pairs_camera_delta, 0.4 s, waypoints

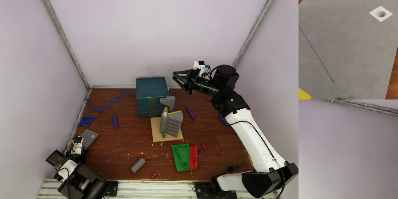R 117 -102 608, -84 -38 38, 15 52 84, 20. L -402 309 844, -5 -11 99, 100 8 6, 42. Camera 874, 0 -64 -77

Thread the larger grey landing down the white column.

R: position x=+0 y=+0 z=+0 rotation rx=-0.1 ry=+0.0 rz=-0.1 grip=-1 | L: position x=+15 y=-25 z=-31 rotation rx=-1.2 ry=+3.7 rz=+0.2 grip=-42
